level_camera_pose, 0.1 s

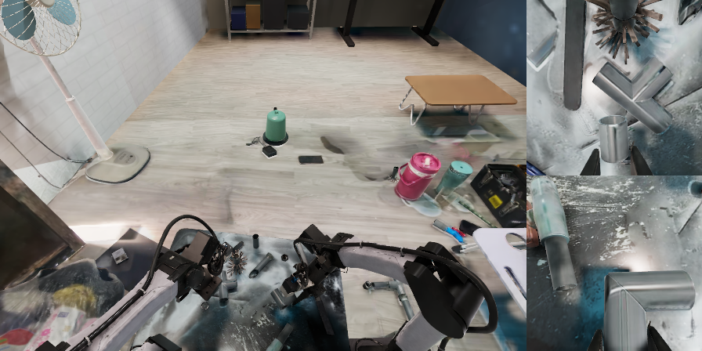R 85 796 242, -60 71 -37, -53 0 85, 29. L -161 766 275, 11 96 24, 80 6 -60, 19. Camera 848, 0 73 68, 100 0 0
R521699311440571463447500585029 L460692319511596524580506440019

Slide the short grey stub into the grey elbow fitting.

R521699311440571463447500585000 L464691317521595521561504421008
